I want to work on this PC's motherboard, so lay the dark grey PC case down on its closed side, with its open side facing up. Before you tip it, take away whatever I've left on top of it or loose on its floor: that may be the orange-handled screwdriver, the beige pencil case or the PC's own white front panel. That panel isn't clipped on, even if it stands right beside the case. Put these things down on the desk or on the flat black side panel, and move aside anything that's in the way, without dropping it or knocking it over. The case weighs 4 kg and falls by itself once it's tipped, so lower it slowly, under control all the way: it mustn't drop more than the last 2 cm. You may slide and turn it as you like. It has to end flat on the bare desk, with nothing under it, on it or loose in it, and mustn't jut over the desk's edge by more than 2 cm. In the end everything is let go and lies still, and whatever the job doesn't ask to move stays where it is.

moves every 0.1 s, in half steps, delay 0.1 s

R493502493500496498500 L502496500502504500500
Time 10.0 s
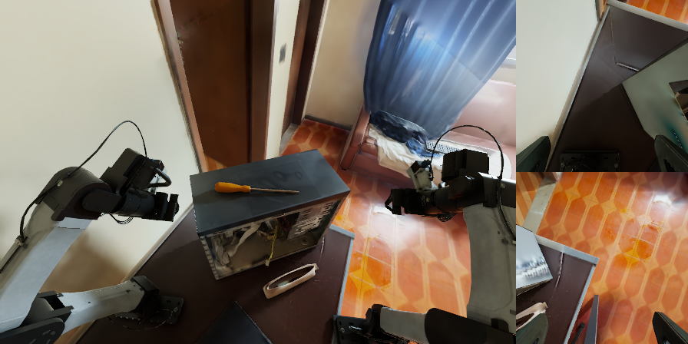C546 R610624334507588548599498489092 L434623332503587549599502490092

R485502486500492498500 L504492500502508498500
R469506470501482494500 L508486501504514498500
R453504454503474490500 L510478501506520497500
R442508445504464486500 L512468501511526495500
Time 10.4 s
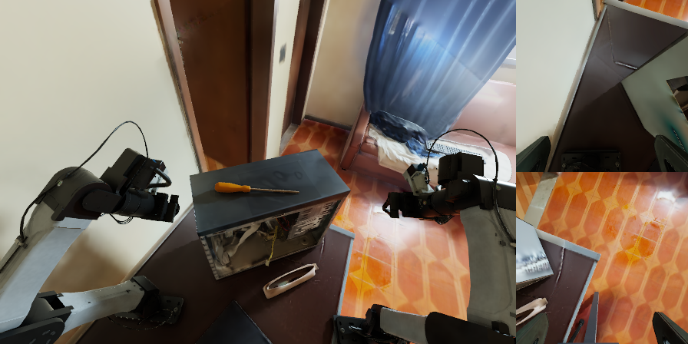C546 R606627331504589546600498495092 L435623332505588548599502485092

R440514445504458484500 L516458500515532492500
R441524449500454482500 L520448500519536490493
R445530456498452480500 L521444496521538490493
R450532462498450478500 L523444496521540492490
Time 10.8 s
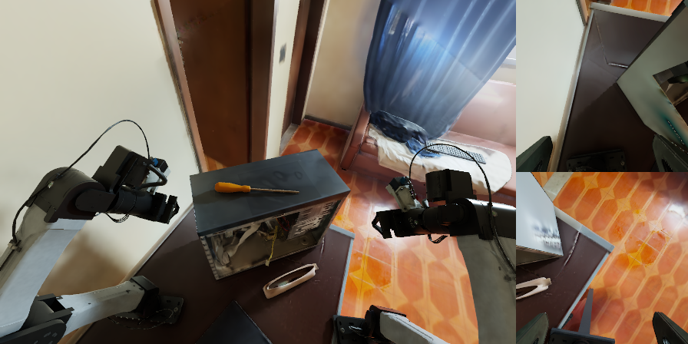C546 R595631322499589546598492518092 L436620331514586550596501471086

R453532469498450478500 L525446497519542492494
R457532475498450478495 L525446497521542492491
R458532481500450478495 L527446495521544492493
R458532483498450478500 L531446495521544492491
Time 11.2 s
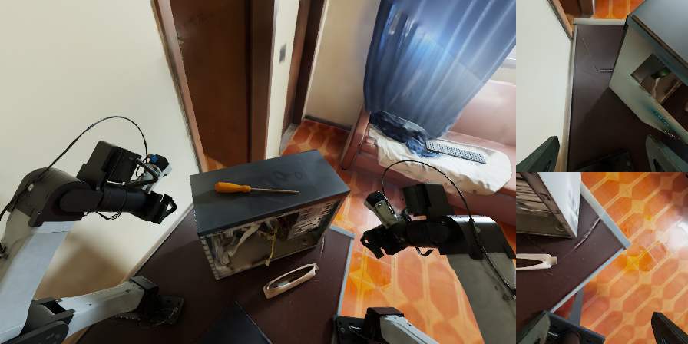C546 R586638317494591542588485545088 L439615331525583550589501454074

R458530483498450480500 L533444496523544493494
R457530487498452480500 L534446498523544493490
R457530487498452480500 L534446498523542491493
R455528487498452482500 L536448502521542490491
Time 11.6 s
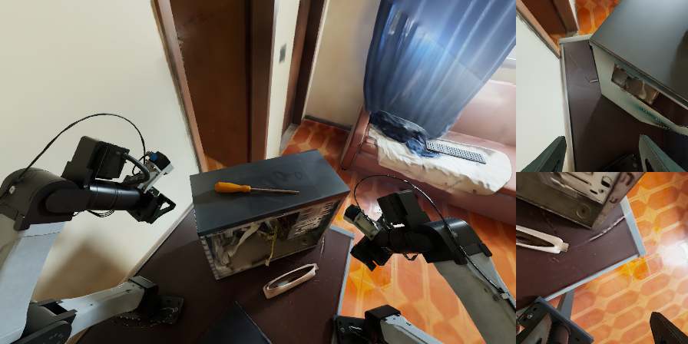C546 R578644313492593536571480568088 L443609330537578551578503438062

R453528487496452481500 L540448504521542490493
R451530488494452481495 L542450507521544490491
R449532488494452481495 L544450505523544491494
R449532486494454481500 L545448507523544489494
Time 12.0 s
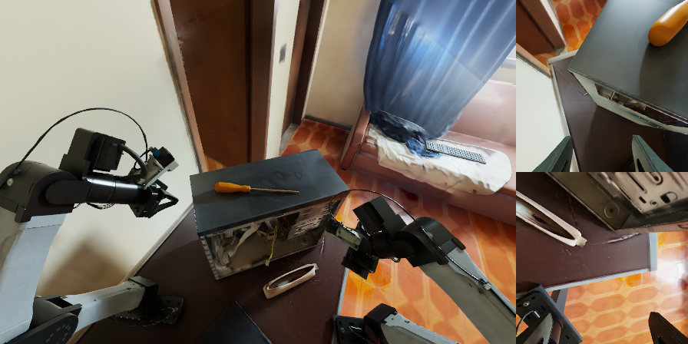C546 R569649310491596528548479585083 L448605331548574546565505424050

R447532484494454481500 L545448507523542489500
R445532484494454479500 L547450509523542489500
R444532482492454479500 L547452509523542489500
R442532481492454481500 L549454510523542489500
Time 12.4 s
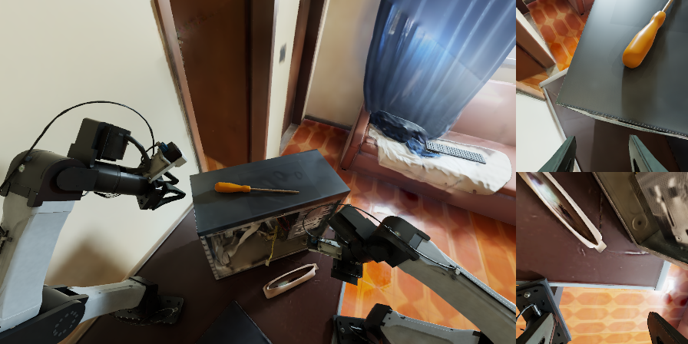C546 R560655306495598520522482596083 L455602334559570540550507414047

R440532481492454481500 L551454508524542487500
R436532483494454481500 L552454504524544487500
R431532484494454483500 L554458502521544488500
R427532490494456485500 L554460500523544489500
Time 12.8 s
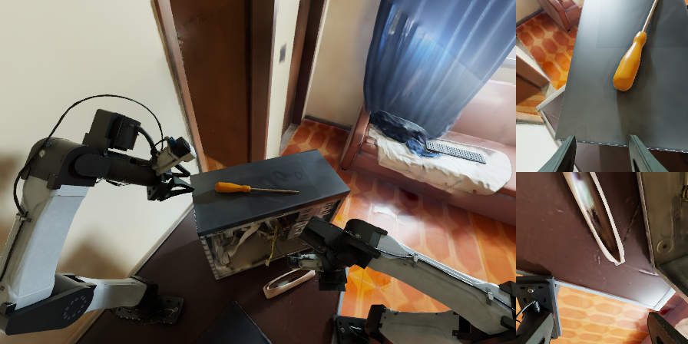C546 R550663301504599511496489599083 L461600337568566532534511407047

R424530494495456487500 L555462498525544489500
R423528501495460491500 L549462495525542489500
R429526506496464496500 L543464493523538489500
R441518507498472500500 L535466492521530488500
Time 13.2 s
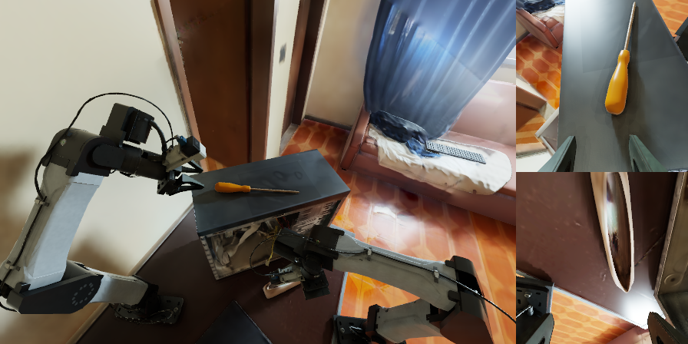C546 R540671300512599507476496597083 L468598338574563524516517403047

R449514508498476500500 L529468489519526490500
R455510509500480502500 L523468489517522490500
R456510511500482502500 L521470492515518490500
R461506510500484504500 L519472492513516491500
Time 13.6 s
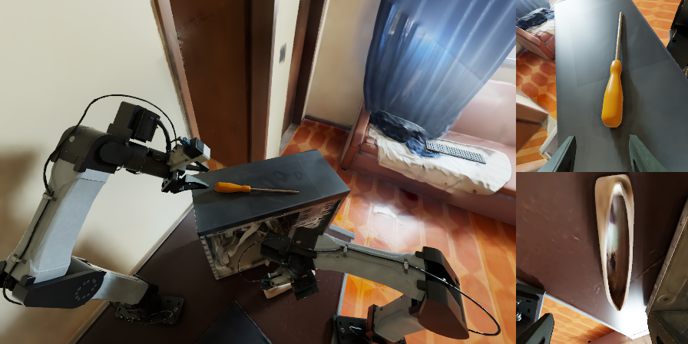C546 R536675300515599505467500595083 L471597337577560520508522403047

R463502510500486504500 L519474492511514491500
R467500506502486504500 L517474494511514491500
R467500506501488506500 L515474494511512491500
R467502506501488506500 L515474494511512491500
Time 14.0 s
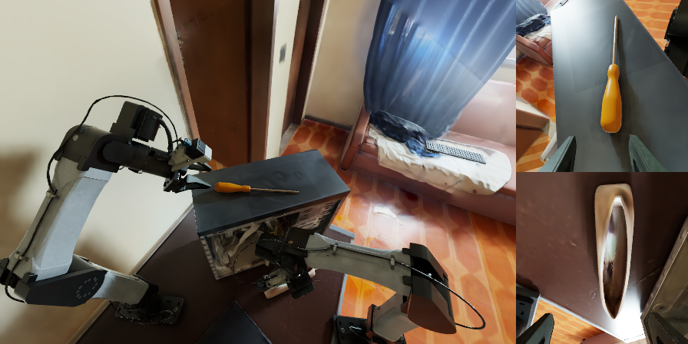C546 R533677301515599505463501593083 L472597337578560518505523403047

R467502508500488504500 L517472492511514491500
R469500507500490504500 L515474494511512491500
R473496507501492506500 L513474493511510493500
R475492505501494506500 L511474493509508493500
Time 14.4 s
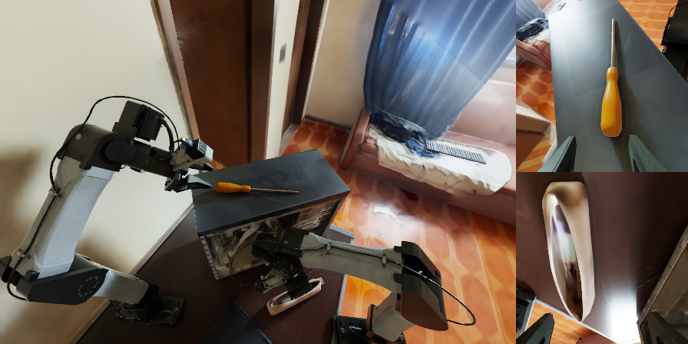C546 R532678301516599505461502592083 L473597337579559517502525403047

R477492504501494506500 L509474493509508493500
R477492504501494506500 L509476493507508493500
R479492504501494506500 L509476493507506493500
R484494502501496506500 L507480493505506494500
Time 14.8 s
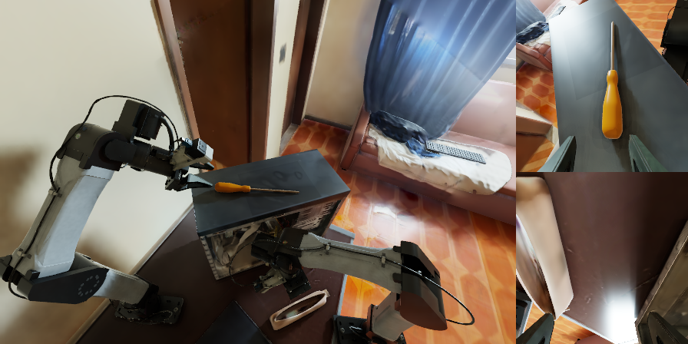C546 R530678302515599506460501592083 L474595337580558517501527404047

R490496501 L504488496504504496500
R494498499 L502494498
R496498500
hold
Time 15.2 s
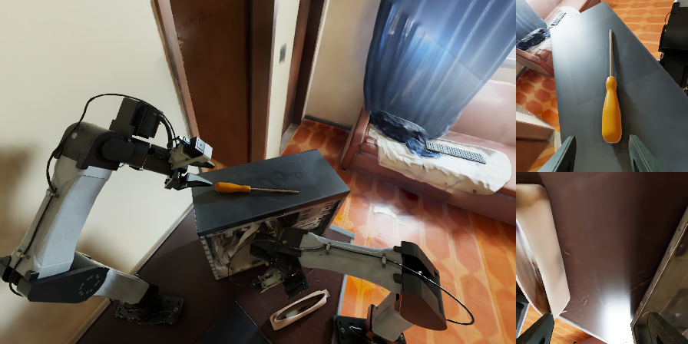C546 R529677302513599506459500591083 L474594336581556516499528404047

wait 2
R499500490 L504504500498500502500
R500498480 L508508499
R505496458 L514514502494498503500
R511496441 L518520504491496507500
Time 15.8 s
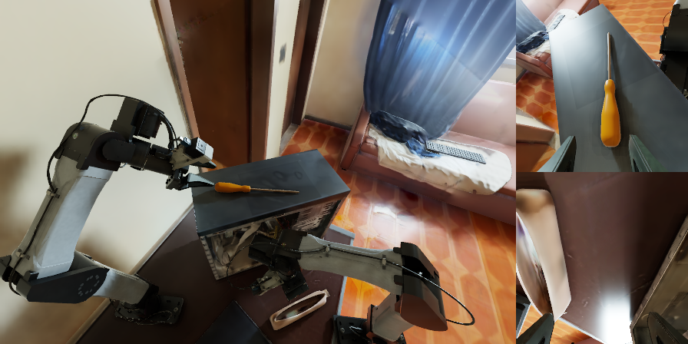C546 R528677299512599506456500590083 L476593335582555515497530405047

R520494426502508500500 L521532506485494510500
R529492421502510500500 L525540513484492514500
R536500430502512500500 L524542515484492516500
R539508440500514500500 L523542515484490516500
